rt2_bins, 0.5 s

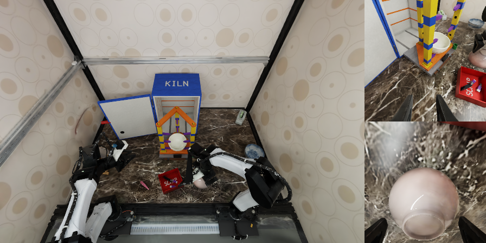R 173 -155 58, -1 -1 -100, 87 49 -1, 94. L 231 222 199, 60 -68 -42, -75 -66 0, 32. Camera -145 -36 907, 64 0 -77, -1 -100 0

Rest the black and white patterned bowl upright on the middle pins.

0 128 128 127 128 128 128 0 128 128 128 128 128 128 170
